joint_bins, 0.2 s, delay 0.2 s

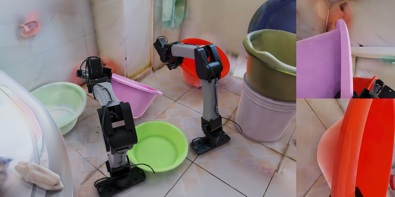R joints 5 106 89 -44 54 -1, 439 -326 203, 34 -78 -53, -31 -63 72, 19. L joints -6 69 58 -13 22 -71, 381 131 283, 80 -45 -39, 25 -34 91, 13. Camera -491 362 875, 68 -35 -64, -45 -89 0

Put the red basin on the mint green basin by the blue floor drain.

128 136 138 114 127 126 0 124 132 127 135 128 128 0
